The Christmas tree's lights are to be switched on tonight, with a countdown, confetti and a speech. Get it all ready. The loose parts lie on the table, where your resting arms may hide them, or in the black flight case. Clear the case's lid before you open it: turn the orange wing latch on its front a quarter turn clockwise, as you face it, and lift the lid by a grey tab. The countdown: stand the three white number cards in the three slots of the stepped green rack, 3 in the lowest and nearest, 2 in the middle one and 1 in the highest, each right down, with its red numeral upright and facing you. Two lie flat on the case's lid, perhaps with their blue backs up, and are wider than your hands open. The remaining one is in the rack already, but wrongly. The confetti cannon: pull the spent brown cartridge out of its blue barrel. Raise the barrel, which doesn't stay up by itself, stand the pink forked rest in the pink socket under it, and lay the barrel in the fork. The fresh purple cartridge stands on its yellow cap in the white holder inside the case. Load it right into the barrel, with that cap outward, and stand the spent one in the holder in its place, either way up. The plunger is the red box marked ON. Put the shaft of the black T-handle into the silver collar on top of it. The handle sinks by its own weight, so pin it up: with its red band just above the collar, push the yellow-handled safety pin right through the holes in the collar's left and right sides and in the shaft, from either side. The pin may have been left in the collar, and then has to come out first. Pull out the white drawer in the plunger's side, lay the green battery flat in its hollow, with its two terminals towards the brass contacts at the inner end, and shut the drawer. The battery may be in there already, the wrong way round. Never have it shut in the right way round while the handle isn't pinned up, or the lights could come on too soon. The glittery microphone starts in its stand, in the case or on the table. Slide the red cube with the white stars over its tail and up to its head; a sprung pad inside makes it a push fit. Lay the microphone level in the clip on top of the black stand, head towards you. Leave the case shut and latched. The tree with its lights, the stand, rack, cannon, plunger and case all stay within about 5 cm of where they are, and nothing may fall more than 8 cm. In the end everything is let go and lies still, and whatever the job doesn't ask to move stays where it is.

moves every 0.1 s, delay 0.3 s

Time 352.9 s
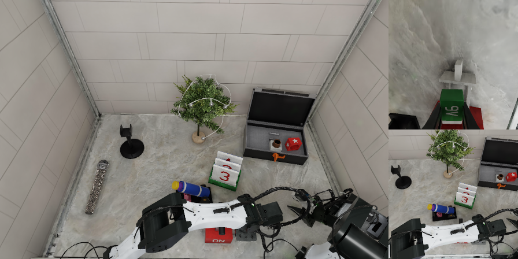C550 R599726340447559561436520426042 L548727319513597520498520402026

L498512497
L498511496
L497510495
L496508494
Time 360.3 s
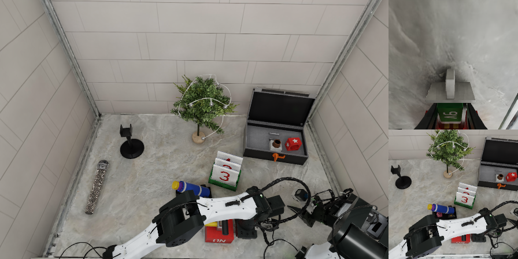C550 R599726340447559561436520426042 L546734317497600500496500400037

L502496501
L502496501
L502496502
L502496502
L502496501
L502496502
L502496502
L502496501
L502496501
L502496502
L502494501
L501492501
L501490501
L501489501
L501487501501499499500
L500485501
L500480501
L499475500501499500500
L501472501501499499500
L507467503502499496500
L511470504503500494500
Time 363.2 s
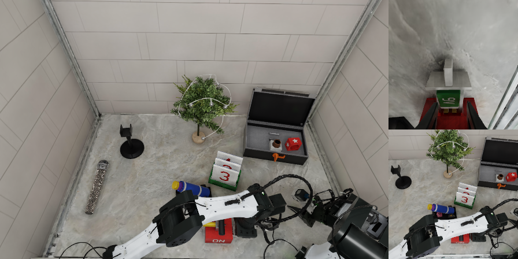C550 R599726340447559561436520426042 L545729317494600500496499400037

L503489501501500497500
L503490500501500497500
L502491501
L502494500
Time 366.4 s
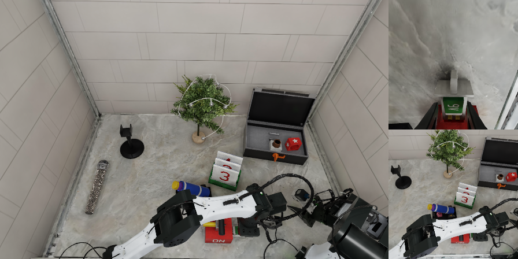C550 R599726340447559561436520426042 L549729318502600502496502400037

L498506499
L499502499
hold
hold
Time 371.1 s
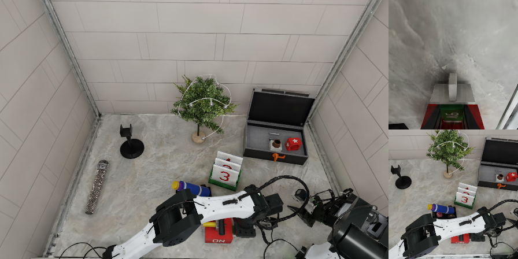C550 R599726340447559561436520426042 L545731318498600501496500400026

L515497499
L516496500
L515496500
L512497499
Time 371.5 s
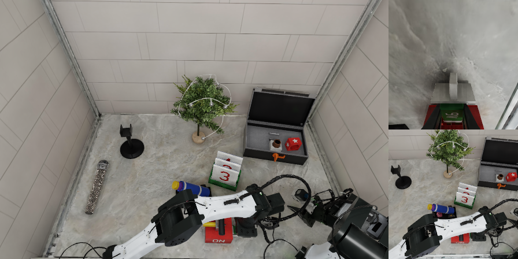C550 R599726340447559561436520426042 L547731318498600500496500400026

L509498499
L509498500
L509498499
L509498499
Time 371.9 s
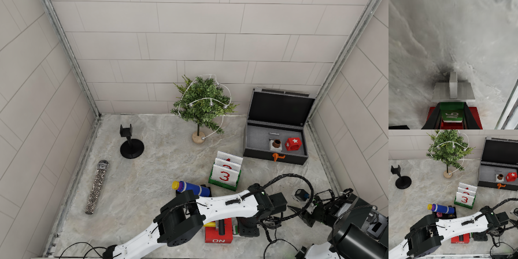C550 R599726340447559561436520426042 L548731318498600500496499400026

L508499499
L505499500
L503500500
hold
hold
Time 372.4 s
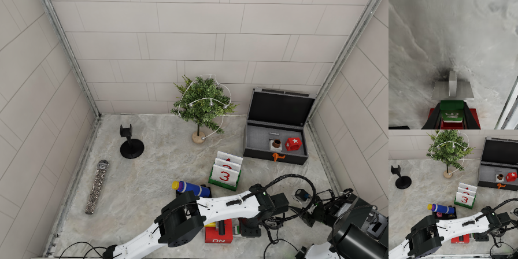C550 R599726340447559561436520426042 L550730318499600501495501400026

hold
hold
L499500501
L498500502
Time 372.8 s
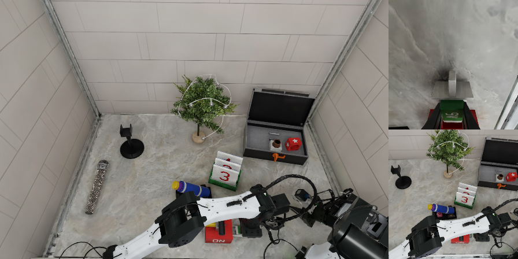C550 R599726340447559561436520426042 L550730318500600501496501400026

L497500502
L495500502
L494501503
L493501503
L493499502
L493497502
L493496502
L491496501
L491496501
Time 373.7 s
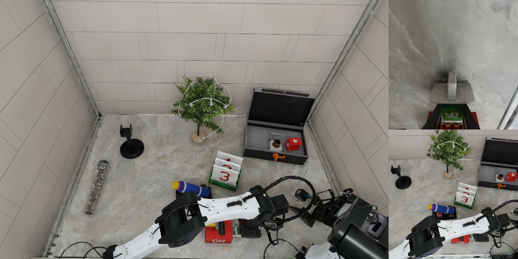C550 R599726340447559561436520426042 L550732318499600501496501400026

L492496502
L493496502
L493496502
L493496502
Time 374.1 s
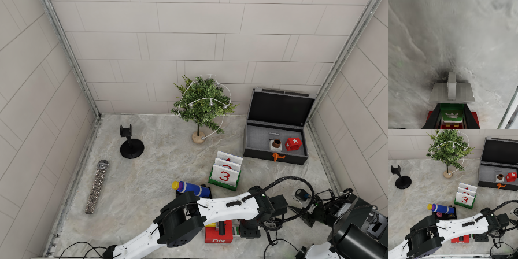C550 R599726340447559561436520426042 L549732318500600501496501400026

L494496502
L496496501
L498496501
L499496501
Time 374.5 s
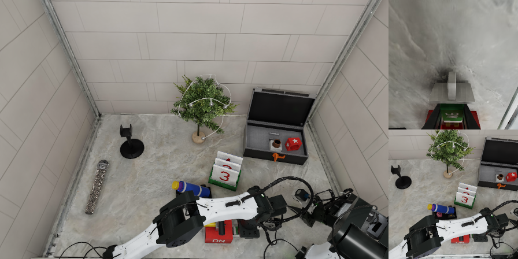C550 R599726340447559561436520426042 L548732318499600501496501400026

L500496501
L501496500
L501496500
L501496500
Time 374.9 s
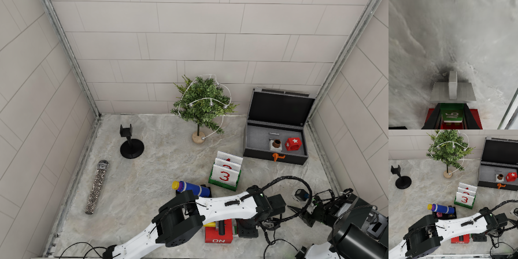C550 R599726340447559561436520426042 L548732318499600501496501400026

L501497500
L501497500
L501498500
hold
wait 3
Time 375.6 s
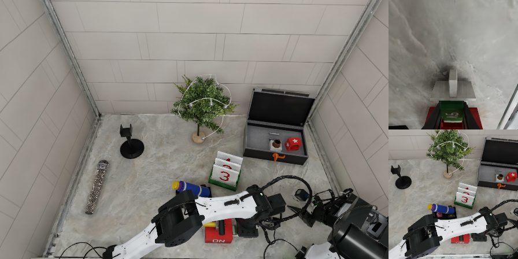C550 R599726340447559561436520426042 L548731318499600501496501400026

L499500500
L498499500
L497500500
L496501500
L495502500
L496503501
L498503501
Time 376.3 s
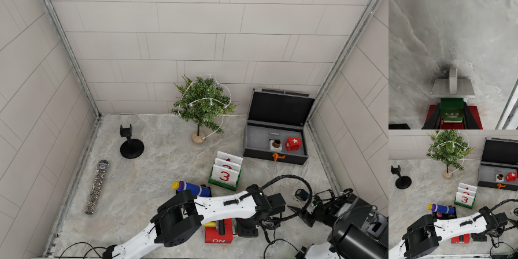C550 R599726340447559561436520426042 L547730318499600501496501400026

L499503501
L499503501
L500503500
L500503500
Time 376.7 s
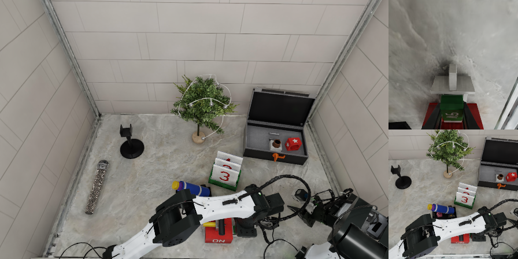C550 R599726340447559561436520426042 L546730318499600501496501400026

L500502500
L500502500
hold
hold
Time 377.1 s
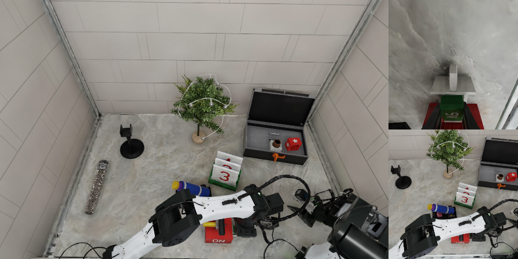C550 R599726340447559561436520426042 L546731318500600501496501400026

hold
L499502500
L499503500
L499503500
L498503500
L499502500
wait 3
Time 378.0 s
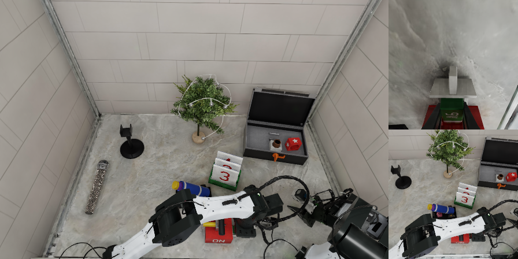C550 R599726340447559561436520426042 L546732318499600501496501400026

L500499500500500500514
L500499500500500500511
L500499500500500500509
hold
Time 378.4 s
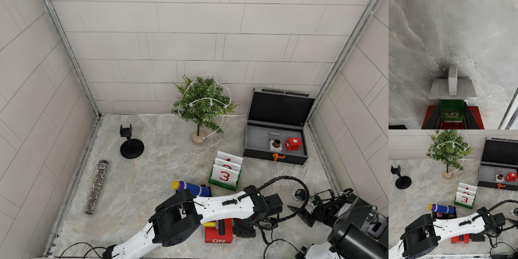C550 R599726341447559561436520426042 L546732318499600501496501400027

hold
hold
L495487498499500502500
L491476497498500503500
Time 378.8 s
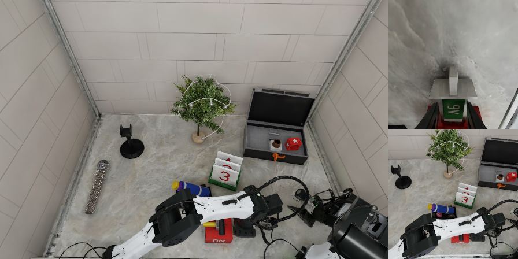C550 R599726341447559561436520426042 L546732318499600501496501400037

R500501499499500501500 L493460497499501502522
R499502497 L496449499499501499522
R487503488495494499500 L494436503500501494513
R474504479491489497500 L487429506500501490500
R456505463486480496500 L476426512500499488500
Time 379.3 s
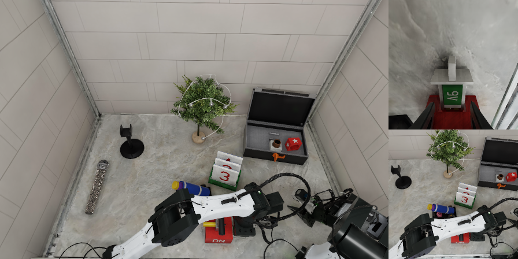C550 R599726340447559561436520426042 L545724318498600501495501400058

R442507451482472496500 L470426517500499486500
R439512441480466498500 L459438521501497487500
R442515437480463499500 L451451523501496490500
R453515443483467500465 L444467526500493493500
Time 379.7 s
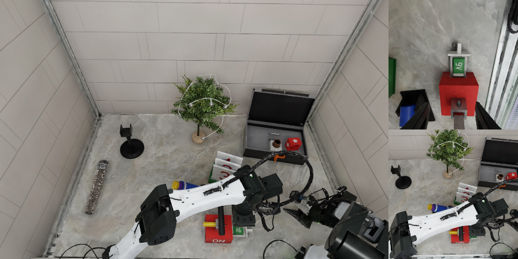C550 R588725335440565548451517415042 L540699323512599503497504400058

R461515449486471500465 L443475529501491494500
R471514464489482500482 L440488531500488497500
R479513477492490499500 L439496532500486498500
R486511487495497499500 L438506532499484500500
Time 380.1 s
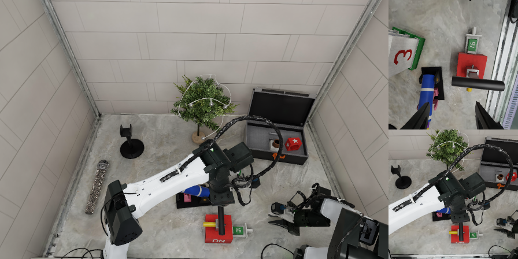C550 R571728321429569514485504401004 L521683334522597507508506400058

R490510493497500499500 L437512533499482502500
R492508496 L439517533498481503500
R491506498 L440520533498480503500
R491506497499500500500 L439524532497478503500
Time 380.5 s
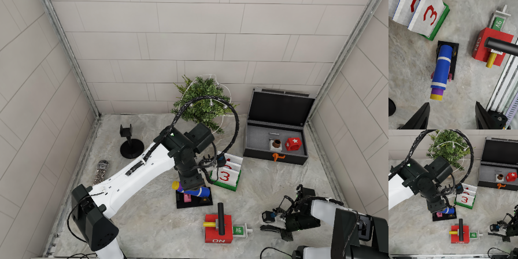C550 R565731316428569503495499400004 L497682345519598511529505404058

R491505495 L437526530497477504500
R494504496 L436527529497476504500
R496503496 L435528527497475504500
R498502498 L434529525497475503500
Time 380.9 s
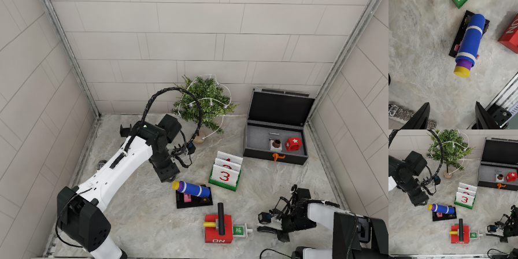C550 R563732315429570502496499400004 L474689355511599510553502415058

R498501497 L432532524496474503500
R498501496 L431536521495473503500
R498501496 L431539519495473502500
R498501496 L430540515496473502500
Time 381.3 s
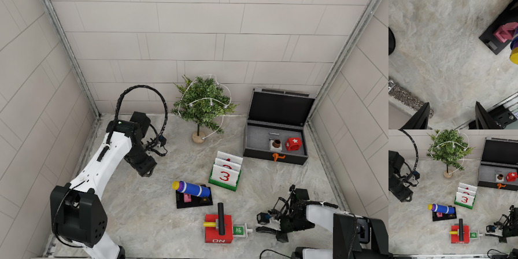C550 R562733316429570503495499400004 L451695362505599509576502435058

R498500498 L429539514497472501500
L429540511498472501500
L430541508499472500500
L439541505499476500500
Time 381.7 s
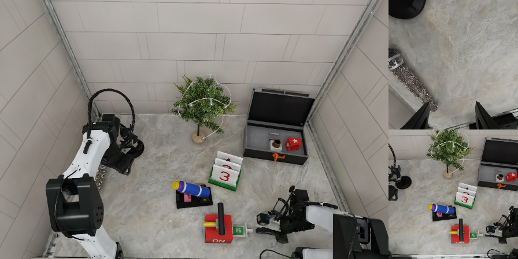C550 R562733315429570502495498400004 L427705366501600506592501460058

L447539504500479500500
L464536503499485500500
L477533501498490499500
L489525502498494499500
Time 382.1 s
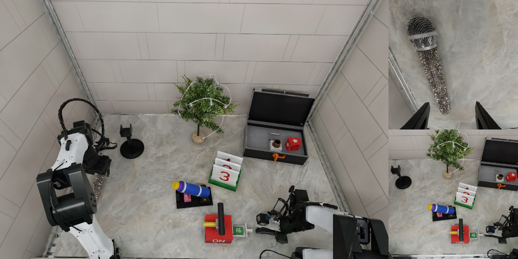C550 R562733315428570502495498400004 L405714366500600505599501487058

L496519502498497499500
L499515502
L500514501498498499500
L500514500498498499500
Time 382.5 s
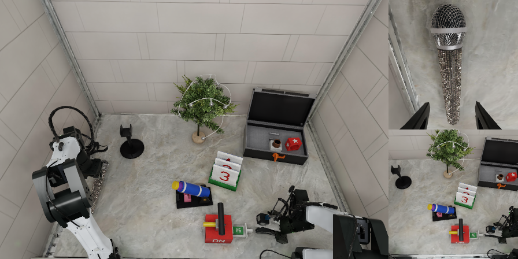C550 R562733315428570502495498400004 L400719366499600505600501494058

L500514500497498499500
L500512500497498499500
L500508500
L500502501
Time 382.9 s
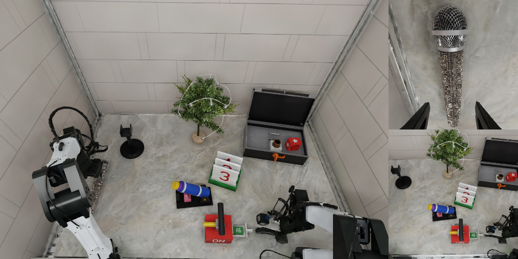C550 R562733315428570502495498400004 L400721366499600505600501495058

hold
hold
hold
hold
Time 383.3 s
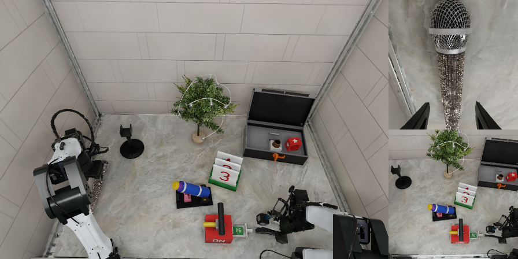C550 R562733315428570502495498400004 L400723366500600503600500497058

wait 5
R499500501 L498507504502501501500
R497501502 L497515508503501501500
R496501502 L498522506
R495501502 L500528502
R496500502500501499500 L501526498
R496500503 L501520498
